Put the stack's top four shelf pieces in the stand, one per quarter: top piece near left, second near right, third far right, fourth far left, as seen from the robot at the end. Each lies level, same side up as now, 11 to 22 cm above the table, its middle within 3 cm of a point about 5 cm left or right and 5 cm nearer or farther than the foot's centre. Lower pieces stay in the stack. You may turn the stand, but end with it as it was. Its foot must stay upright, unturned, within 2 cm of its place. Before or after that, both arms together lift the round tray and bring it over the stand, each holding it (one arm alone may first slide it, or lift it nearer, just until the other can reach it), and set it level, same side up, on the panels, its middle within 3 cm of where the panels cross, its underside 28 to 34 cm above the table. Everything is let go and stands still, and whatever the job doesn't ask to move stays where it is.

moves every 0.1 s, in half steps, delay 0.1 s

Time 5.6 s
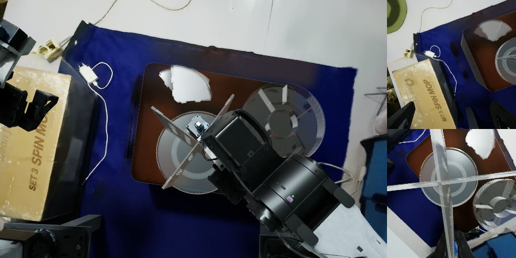C581 R517642257483597518567498574014 L429629291517590540586507449095

R520496520505454484500 L564546531504540502500
R517496519505458486500 L560542529502536500500
R514494521505456486500 L564546527502538500500
R514494523505456486500 L566546529502540500500
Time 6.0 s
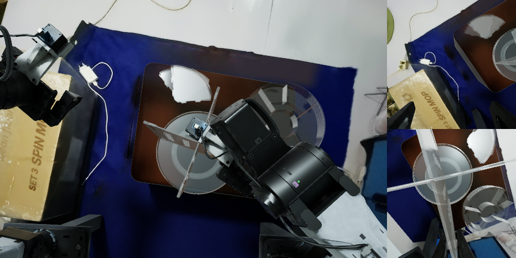C581 R520642260485597518552492585014 L437636295522590537575508434095

R510492521503460488500 L562542527502538500500
R510494523503458486500 L566546527500540500500
R510494525503456486500 L568548527502542502500
R508494521503460488500 L562538525502538500500
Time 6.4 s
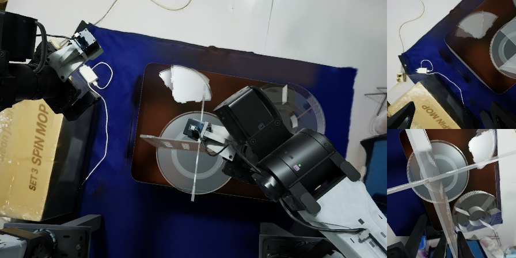C581 R522642264487597518535487593014 L445645299526592531562509422095

R508496523503458488500 L568536529504540500500
R506496523501456486500 L569530536504540498500
R504496522501460488500 L567524535506538496500
R502496524501458488500 L570530532504540498500
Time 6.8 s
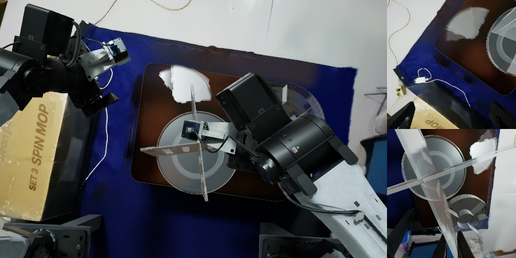C581 R522642269488598518516484597014 L454654302528593525546509412095

R502496526501456488500 L570534530502542498500
R502496524501460488500 L566528529502538498500
R498496526501460490500 L568534527502540498500
R498496528501458490500 L570538524500542500500
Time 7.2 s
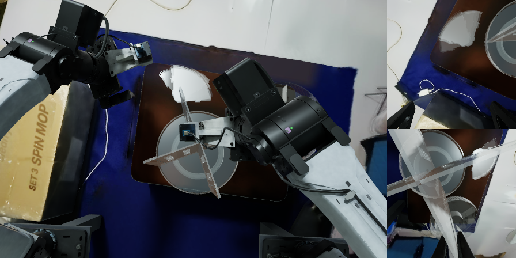C581 R521642272489598516496483599014 L463661307531593519529510405095

R498496526501462490500 L566532523500538498500
R494496526501462490500 L569540522498540500500
R492496527503460490500 L567544517498542500500
R494496526503464490500 L561538515496538500500
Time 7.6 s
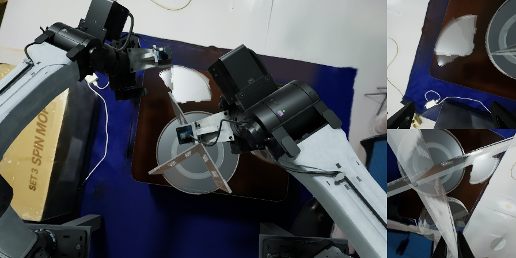C581 R520642276490598514477484596014 L472668312532594515511512401095

R492496525503462492504 L561544509494540502500
R490496527503462492500 L564546507492542503500
R490498523501466492500 L558542507492538501500
R491498515499468492500 L558550499490540503500
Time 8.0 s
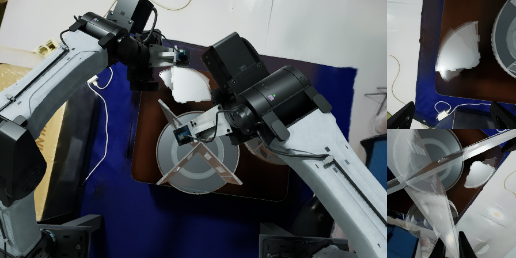C581 R518642280491598515460482590018 L481675318533594511493514401095

R491500509499468492500 L557556492488540505500
R494500506497470492500 L557554492488538505500
R492500503495470492500 L560562477483532507500
R492500501495470492500 L557564458479528508500
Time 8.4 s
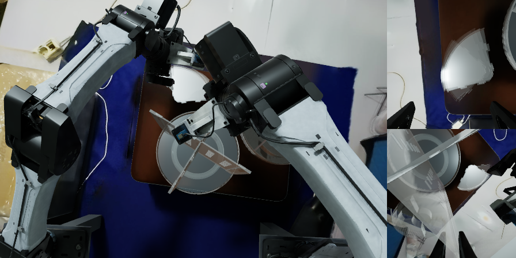C581 R515642284490598516448481583018 L491683323532595506475515404095

R494502496495476492500 L538548457479518506500
R497502492495480492500 L524538452479512506500
R497502492493480491500 L512528453479506506500
R497502492493482493500 L511516465486504503500
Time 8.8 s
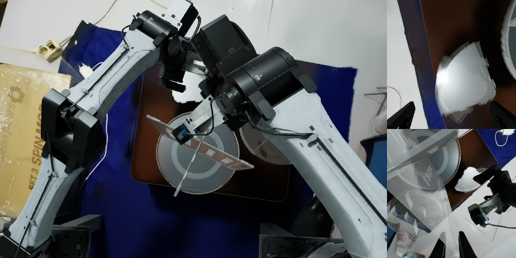C581 R514642286491598516440482578018 L498690320529596499466510407095

R497504490493484493500 L504514472488502501500
R499504486492490495500 L500514472488500501500
R499502486492492495500 L500512474488500501500
R499502484492494495500 L504506476488502501500
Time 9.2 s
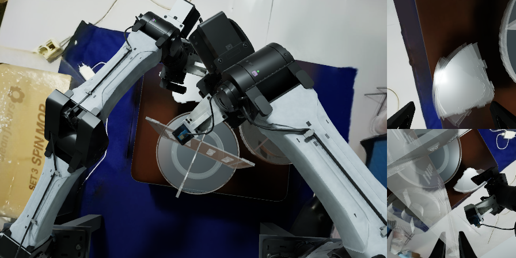C581 R514642287491598516436482575018 L498692319528596498465508407095

R499502484492494495500 L506500480490502499500
R499504484492494495538 L506502480490502499500
R499502484492494495538 L502510476488500501500
R499502486492494495519 L502510476488500501500
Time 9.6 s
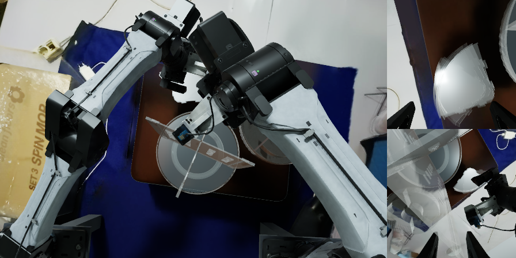C581 R514642287491598516436482575046 L499691319528596498465509407095

R499502486492496495500 L502510476488502501500
R499504486492496495500 L502510476488502501500
R499504484492496495500 L502510476490502501500
R507500493492496495500 L502512476490500501500
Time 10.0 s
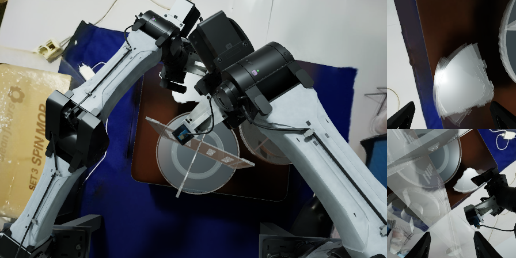C581 R514641287491598516436482574055 L499691319528596498465508407095

R512498503492496495500 L502512476488500501500
R524492522492496495500 L502510476490500499500
R534490531492496495500 L504506480490500499500
R536492529492496495500 L504506478490500499500
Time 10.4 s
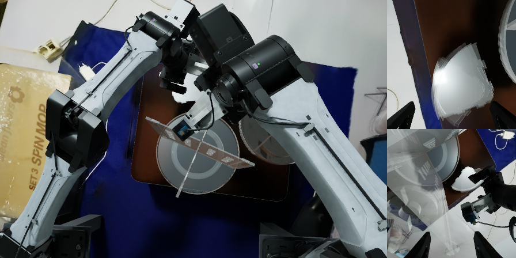C581 R514640290491598516435482574055 L498692318528596497465507407095

R533494519490496495500 L505498482492500499500
R523496508488494497500 L505498482492500499500
R520496504488494497500 L505496482492500499500
R520500502488494497500 L505498482492500499500
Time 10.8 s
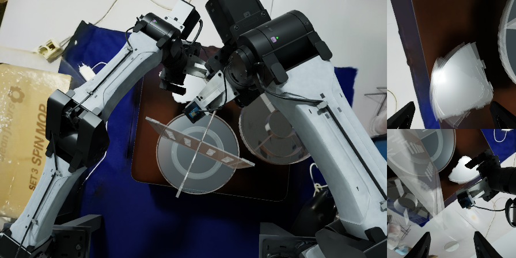C581 R519638297492598518435481574055 L498693318528596497465507407095

R516502497488494497500 L505496482492500499500
R511502493488494499500 L505498482492500499500
R511502493488496499500 L505498482492500499500
R510502495488496499500 L505498482492500499500
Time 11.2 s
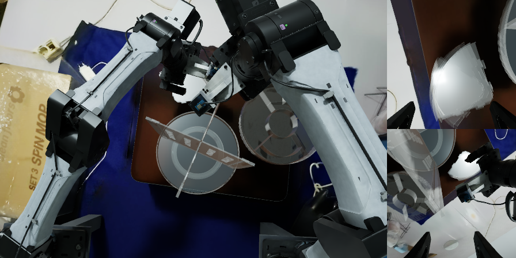C581 R521637299492598517435482574055 L498693318528596497465507407095

R510502497488496499500 L505498482492500499500
R509504493488496499500 L505498482492500499500
R505506486488496501500 L505496484492500499500
R503508482488496501500 L503498486492500497500
